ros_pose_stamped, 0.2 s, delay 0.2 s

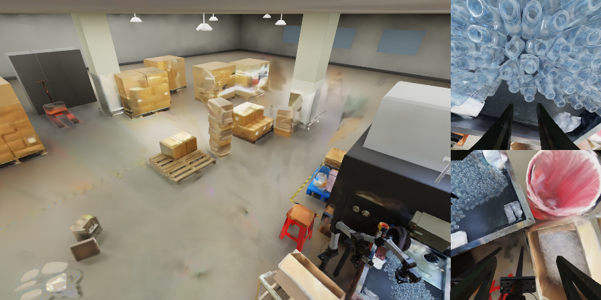R 280 -241 309, 47 -2 -88, -1 -100 1, 92. L 470 96 110, 5 -1 -100, 71 -70 4, 37. Camera 671 -1676 2077, -76 36 -54, 43 90 0
right_pose: {position: {x: 0.2796, y: -0.2406, z: 0.3088}, orientation: {x: 0.970, y: -0.003, z: 0.242, w: 0.008}}
right_gripper: {position: 0.0922}
left_pose: {position: {x: 0.4696, y: 0.0962, z: 0.1099}, orientation: {x: 0.923, y: 0.384, z: 0.020, w: 0.015}}
left_gripper: {position: 0.0371}

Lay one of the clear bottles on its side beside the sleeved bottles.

left_pose: {position: {x: 0.4733, y: 0.0918, z: 0.1103}, orientation: {x: 0.923, y: 0.384, z: 0.022, w: 0.021}}
left_gripper: {position: 0.0365}
